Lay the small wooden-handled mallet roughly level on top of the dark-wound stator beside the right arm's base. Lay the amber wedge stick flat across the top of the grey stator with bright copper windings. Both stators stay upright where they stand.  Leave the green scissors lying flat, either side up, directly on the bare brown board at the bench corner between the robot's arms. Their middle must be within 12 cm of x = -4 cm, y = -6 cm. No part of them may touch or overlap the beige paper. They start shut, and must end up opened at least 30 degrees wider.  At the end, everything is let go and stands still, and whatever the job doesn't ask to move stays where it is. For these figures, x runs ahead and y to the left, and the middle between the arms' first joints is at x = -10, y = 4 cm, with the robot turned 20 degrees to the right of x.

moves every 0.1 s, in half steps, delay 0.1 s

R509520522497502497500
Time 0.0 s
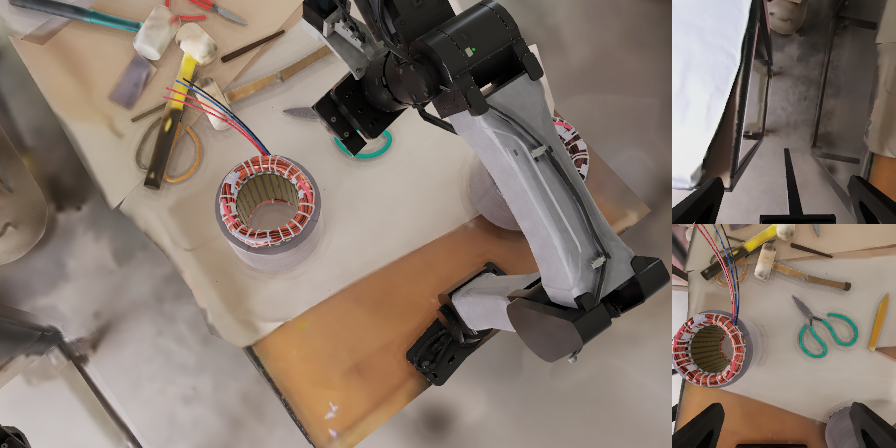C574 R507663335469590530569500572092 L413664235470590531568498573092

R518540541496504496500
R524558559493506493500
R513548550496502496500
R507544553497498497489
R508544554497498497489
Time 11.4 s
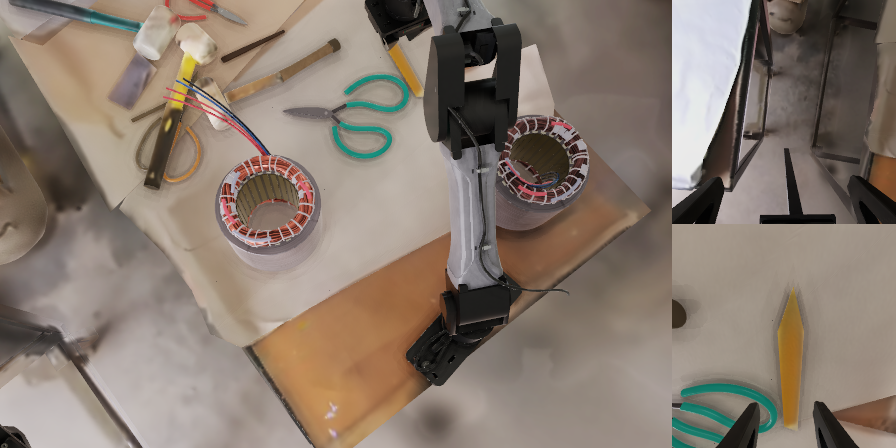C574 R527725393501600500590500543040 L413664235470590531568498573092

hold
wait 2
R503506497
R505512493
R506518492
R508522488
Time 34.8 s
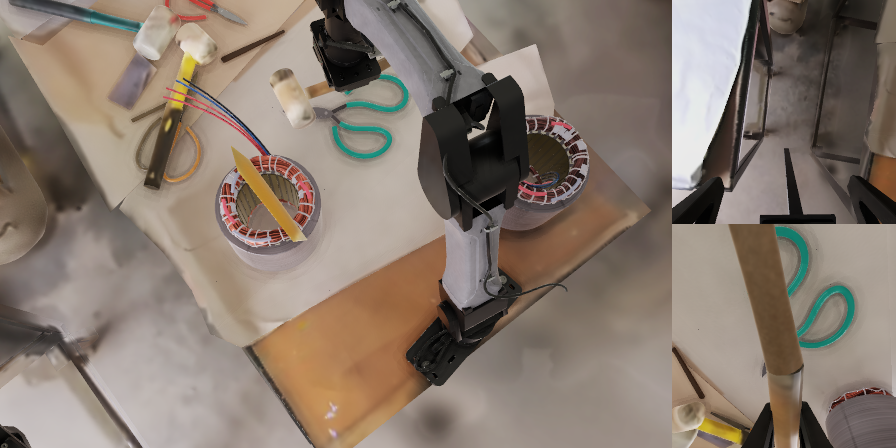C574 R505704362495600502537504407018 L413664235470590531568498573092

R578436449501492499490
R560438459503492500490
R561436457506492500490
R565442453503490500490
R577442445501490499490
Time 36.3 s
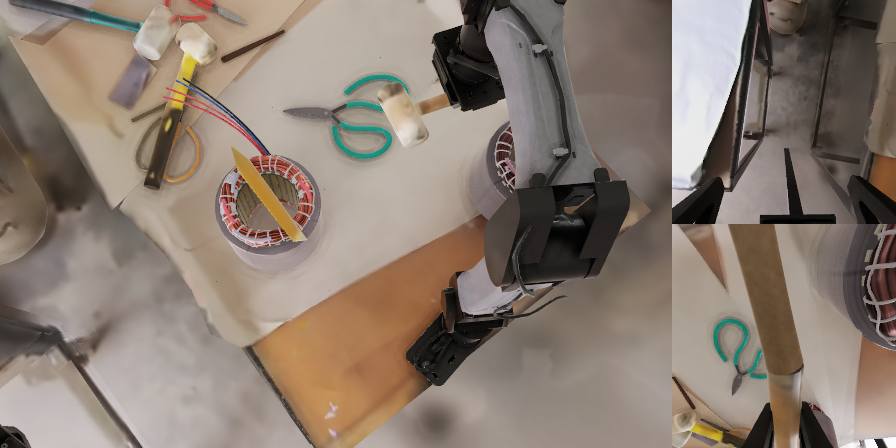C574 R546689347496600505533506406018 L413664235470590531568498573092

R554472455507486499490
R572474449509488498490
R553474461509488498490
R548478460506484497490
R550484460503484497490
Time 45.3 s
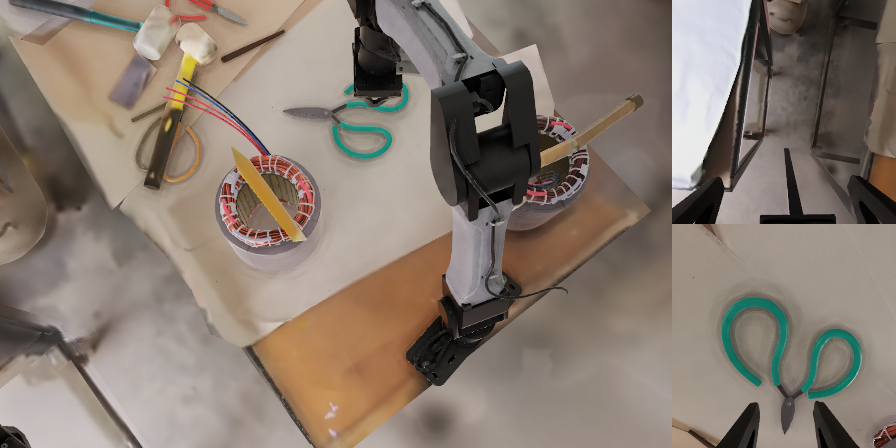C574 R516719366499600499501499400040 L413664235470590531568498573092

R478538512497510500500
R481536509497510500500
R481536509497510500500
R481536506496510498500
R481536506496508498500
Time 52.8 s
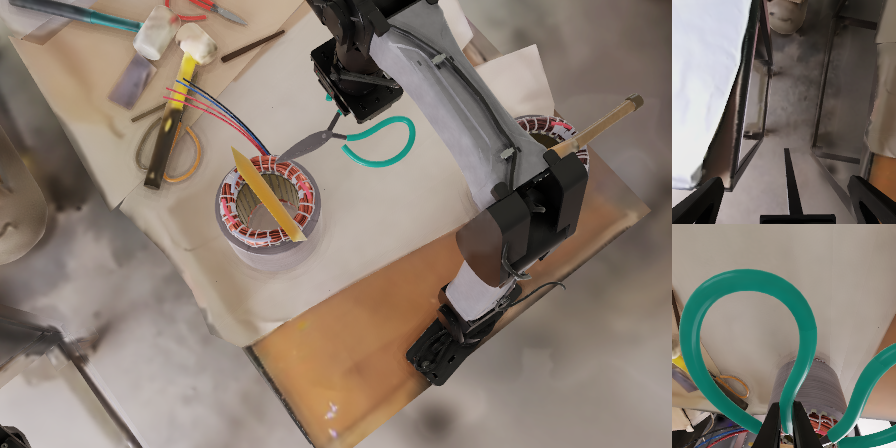C574 R506684341492599507560511421010 L413664235470590531568498573092

R497488433508452503492
R496494445508460503491
R496490439510456505492
R497492433510454505491
R495498446508460503492
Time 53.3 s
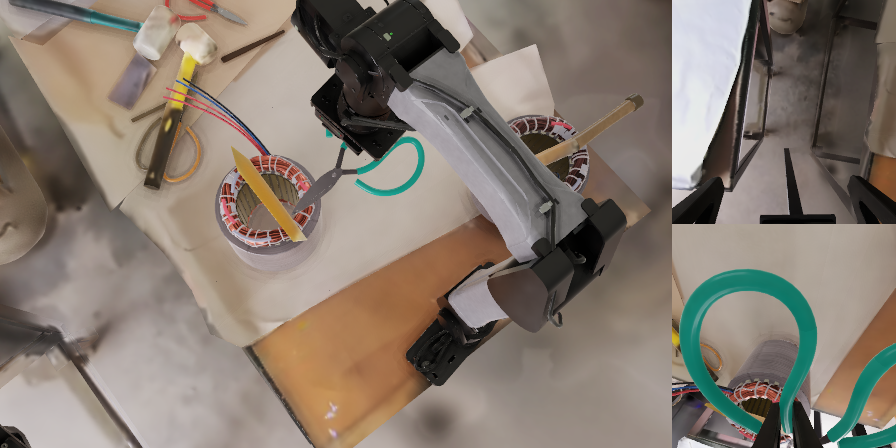C574 R507681327489599509579514440010 L413664235470590531568498573092

R495498440510458505492
R495500435510454505492
R493504447508462503492
R493504444508460506492
R494510439507456505492
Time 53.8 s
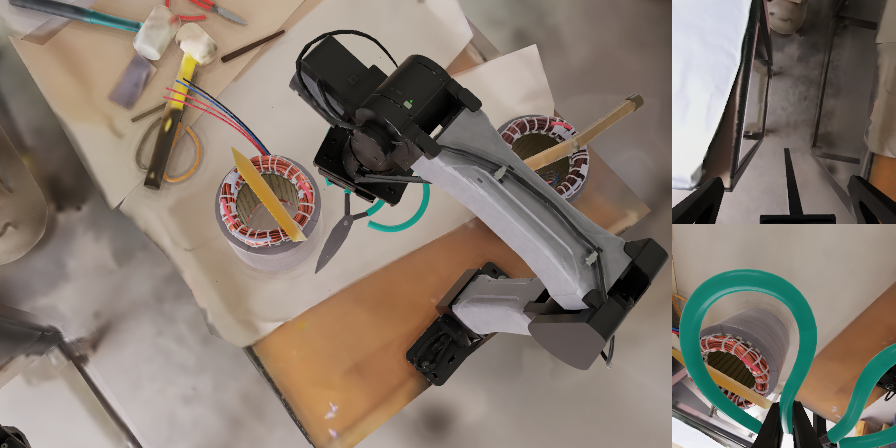C574 R507679314485598510590518461010 L413664235470590531568498573092

R493512450505462503492
R490510444505460506491
R489514440504458504491
R487516447504462504492
R488518444503460503492
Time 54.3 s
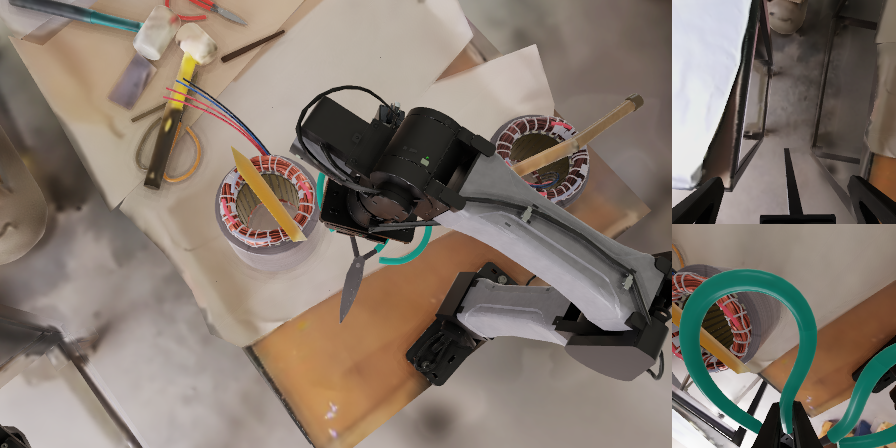C574 R507681301482598507597519483010 L413664235470590531568498573092

R489524437501458501492
R489522448500464500492
R489526446500464497492
R486530443499462496492
R487528450499468496492
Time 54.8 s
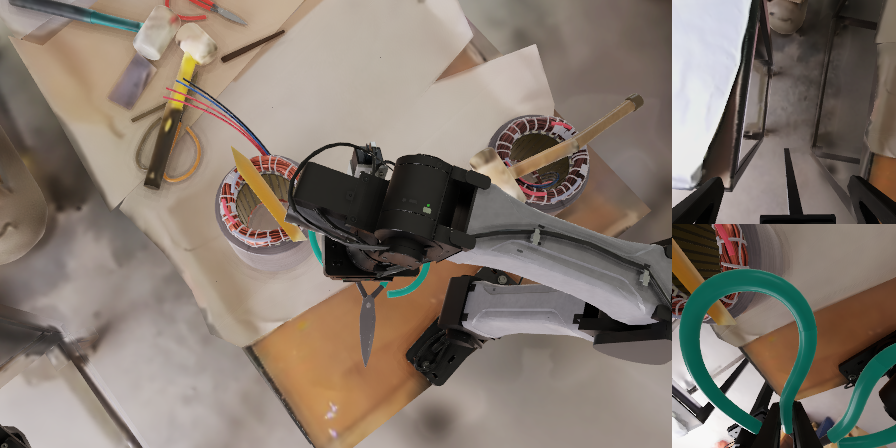C574 R507685287485599501598515511010 L413664235470590531568498573092

R486534451499470493491
R483540445499468490492
R483538454498472491491
R478546455501474489492
R473554452501472489492
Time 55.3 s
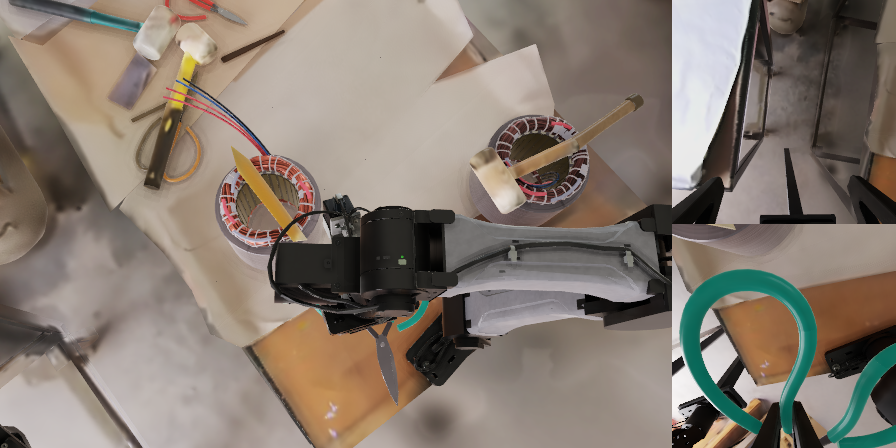C574 R508690278493600497595508531010 L413664235470590531568498573092

R471550456500474492492
R467558457502474493492
R466564456502472496491
R467562457500472497492
R464572463501470501492
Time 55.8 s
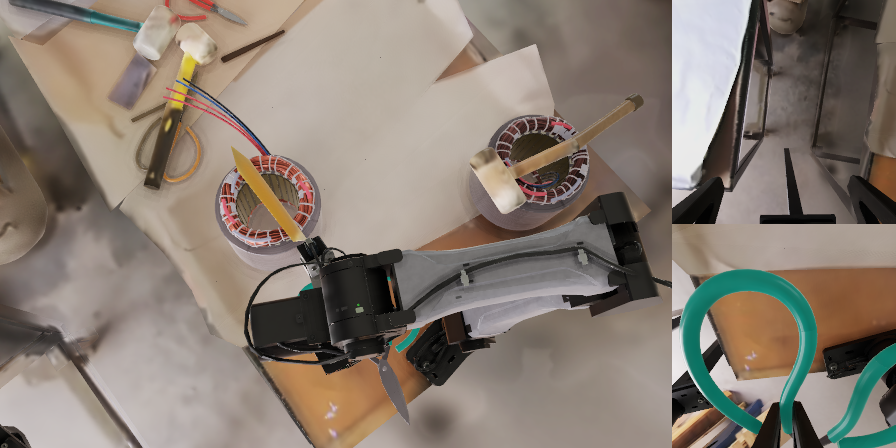C574 R507700268505600498586497551010 L413664235470590531568498573092

R460578464500468506492
R462584464498464507491
R458590471498462507492
R455594476498460510491
R455592476498460510492
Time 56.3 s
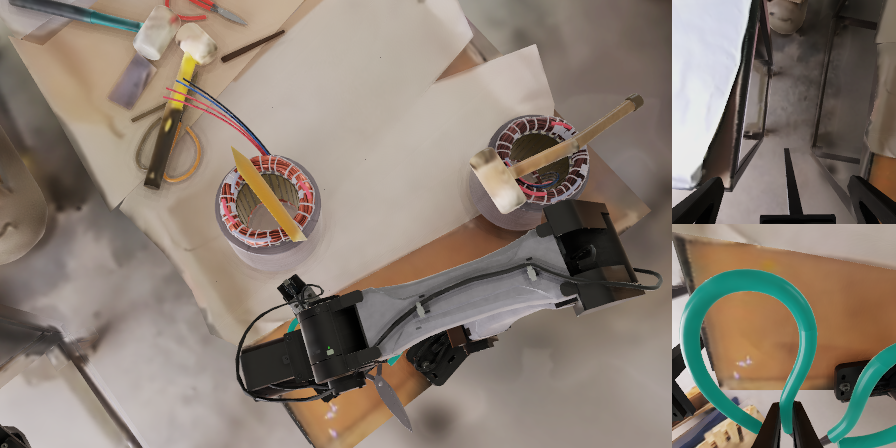C574 R504714263507600499576495565010 L413664235470590531568498573092

R459574481497466511492
R461564484497474511492
R465556488497480511492
R472556490498484507492
R478552493498488507492
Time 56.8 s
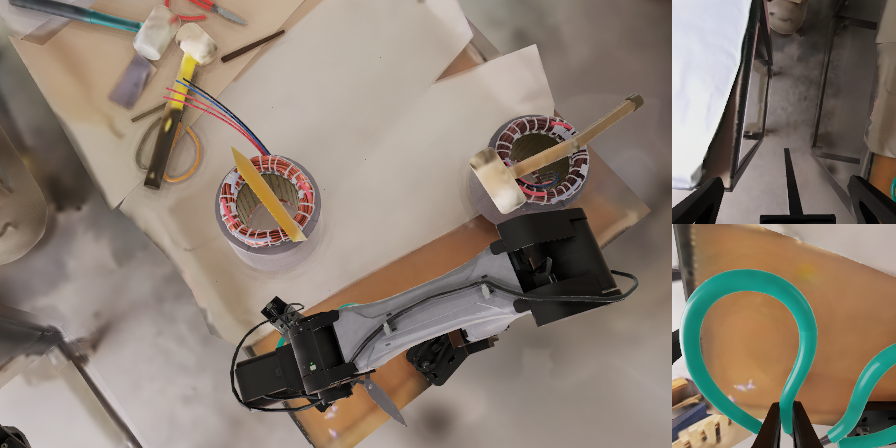C574 R501725261506600499567497574010 L413664235470590531568498573092

R479546492498488507491
R482536495498490507492
R483534493500492506491
R488534495498492504492
R490536495500492503491
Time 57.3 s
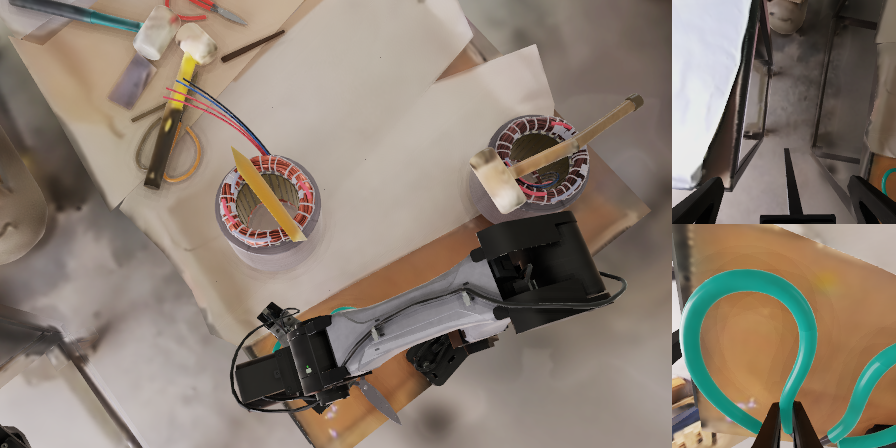C574 R499729261504600498566498576010 L413664235470590531568498573092

R492538497500492503492
R490532498500494503492
R492526497500494503492
R492520497500494503492
R493520498500494503492
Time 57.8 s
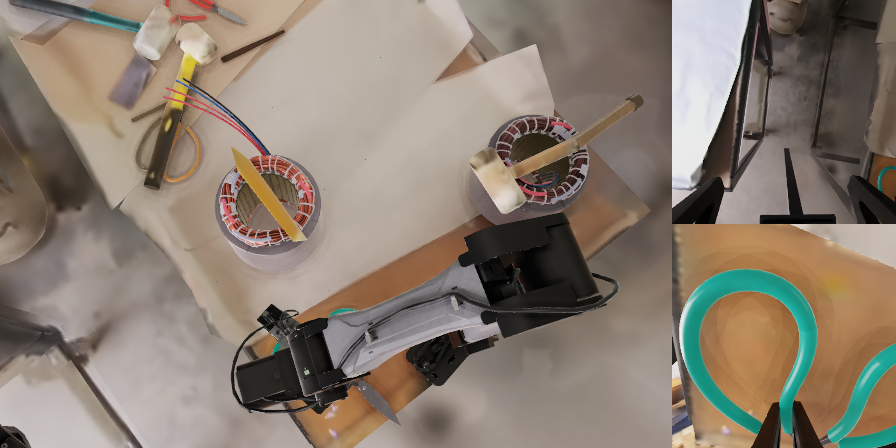C574 R499732261504600498565498576010 L413664235470590531568498573092

R493520498500494503491
R496518498500494503491
R496514498
R496508498
R494504500
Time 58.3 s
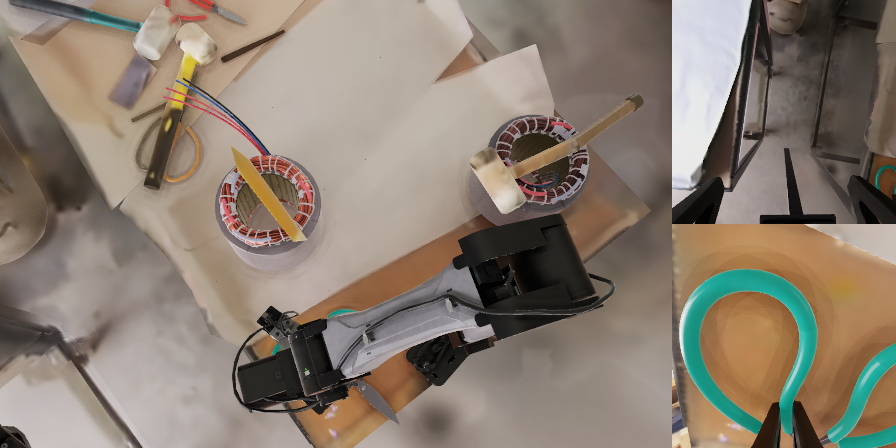C574 R499734260503600498564499577010 L413664235470590531568498573092

hold
hold
hold
hold
R501500501501500499523
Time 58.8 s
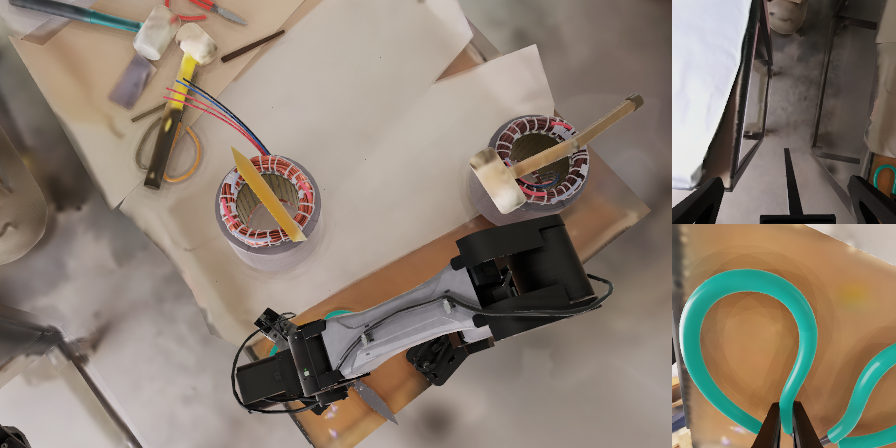C574 R498735260502600498563500578010 L413664235470590531568498573092

R501500501501500499523
R501500501501500499517
hold
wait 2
R503482503501502499495
R505466506501506499495
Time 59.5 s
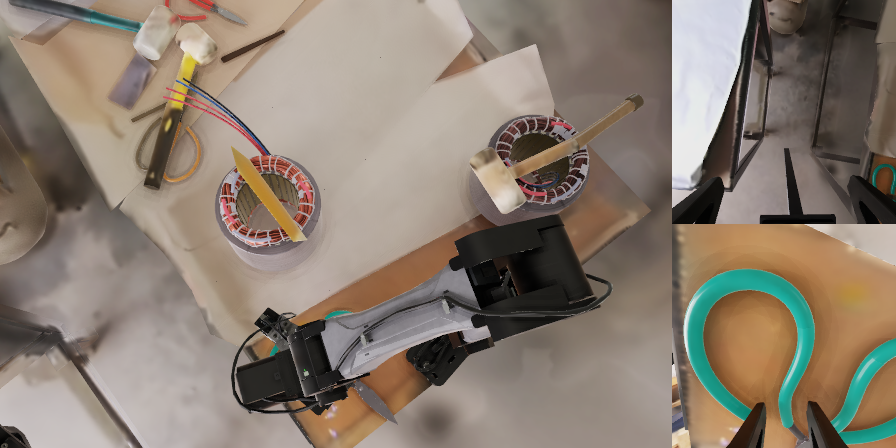C574 R498735260503600498563500578030 L413664235470590531568498573092

R508458509501508499484
R505452512500510503487
R505458514500510506487
R506464516501512504493
R503472516501512504500
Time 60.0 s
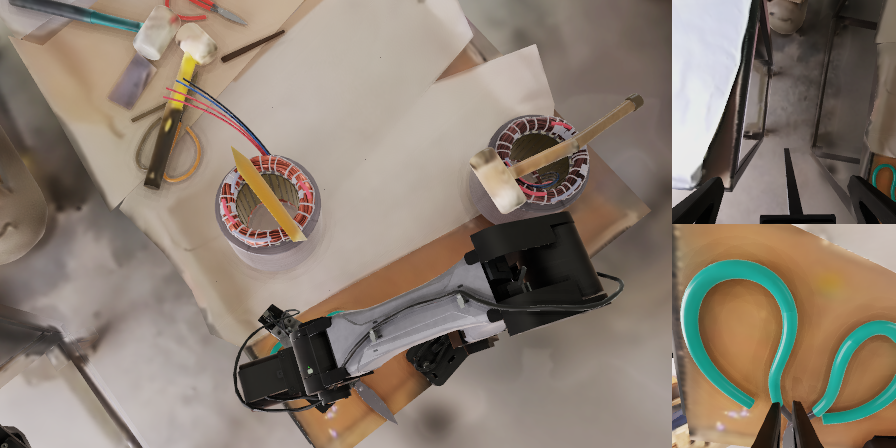C574 R500731262504600499563498577005 L413664235470590531568498573092

R503478516500512503500
R503480516500512503500
R504482513500510503500
R504484510500508503500
R505486509500508503500
